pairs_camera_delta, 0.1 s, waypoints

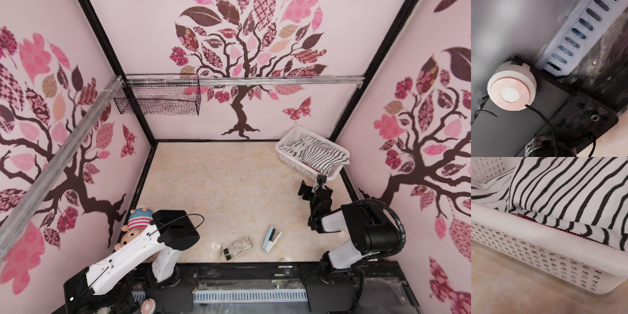R 382 135 933, 22 -53 82, 97 19 -14, 93. L -342 457 630, 5 59 81, -58 -64 50, 83. Camera 897, 0 -63 -77

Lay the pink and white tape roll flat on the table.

L: position x=+21 y=+35 z=-27 rotation rx=+5.5 ry=-8.9 rz=-21.0 grip=-1
